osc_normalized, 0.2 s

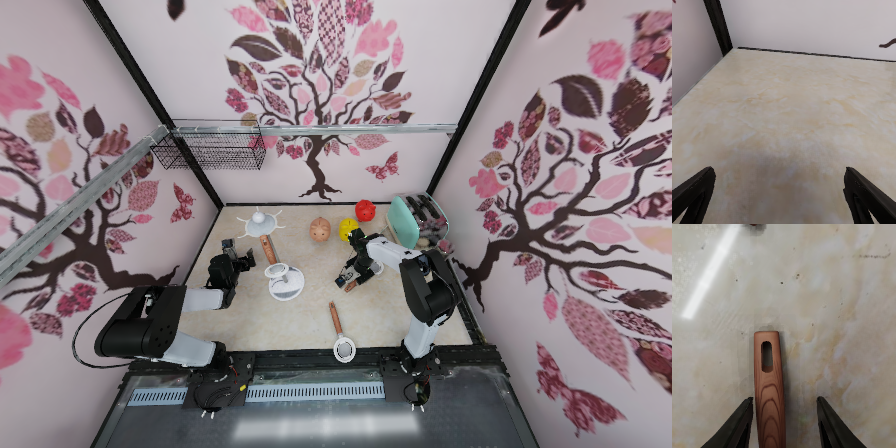R 284 -145 31, -7 20 -98, 81 58 6, 48. L 387 335 84, 91 17 -37, 18 -98 -2, 95. Camera -58 -59 799, 64 -2 -77, -2 -100 0

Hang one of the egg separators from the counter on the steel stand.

[0.001, 0.004, -0.026, 0.000, 0.000, 0.000, -0.01, 0.000, 0.000, 0.000, 0.000, 0.000, 0.000, -1.00]
